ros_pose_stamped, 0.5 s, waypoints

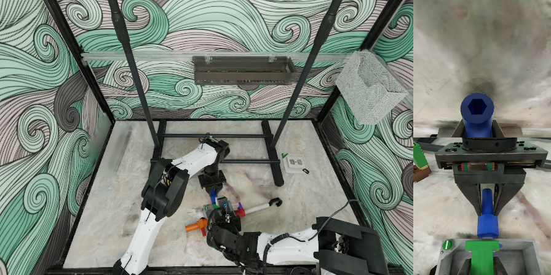R 217 19 72, 83 24 -50, 27 -96 -1, 17. L 309 37 27, -27 -8 -96, 26 -97 1, 20. Camera -52 74 844, 63 -1 -78, -1 -100 1
right_pose: {position: {x: 0.2169, y: 0.0188, z: 0.0721}, orientation: {x: -0.858, y: -0.112, z: -0.496, w: 0.073}}
right_gripper: {position: 0.0171}
left_pose: {position: {x: 0.3092, y: 0.0366, z: 0.0272}, orientation: {x: 0.981, y: 0.129, z: -0.140, w: 0.021}}
left_gripper: {position: 0.0197}

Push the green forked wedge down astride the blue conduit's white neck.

right_pose: {position: {x: 0.2169, y: 0.0189, z: 0.0721}, orientation: {x: -0.858, y: -0.112, z: -0.497, w: 0.074}}
right_gripper: {position: 0.0000}
left_pose: {position: {x: 0.2960, y: 0.0346, z: 0.0270}, orientation: {x: 0.981, y: 0.127, z: -0.148, w: 0.015}}
left_gripper: {position: 0.0000}
